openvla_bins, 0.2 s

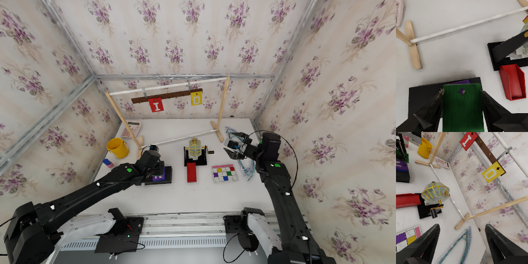R 151 46 623, -66 -33 68, 37 -92 -9, 79. L -225 182 713, 5 5 100, 100 4 -6, 64. Camera 791, 1 -64 -77

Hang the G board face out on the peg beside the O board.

120 127 119 116 104 140 221 137 115 112 135 152 127 146
